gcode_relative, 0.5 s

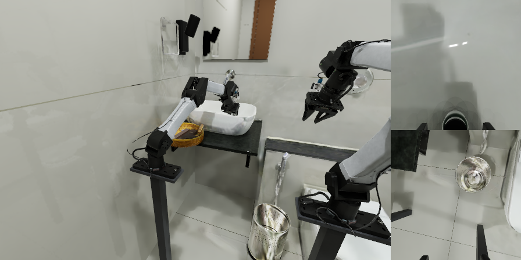R 228 -231 225, 37 22 -90, 17 -97 -17, 39. L 634 123 92, 67 -18 -72, -26 -97 0, 43. Camera -502 -73 429, 86 36 -38, 39 -92 0

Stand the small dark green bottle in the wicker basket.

T1 G91 G1 X0.0 Y0.0 Z0.0 A0.0 B0.0 C0.0 S39.9
T2 G91 G1 X4.7 Y-1.6 Z-13.3 A0.0 B0.0 C0.0 S44.5
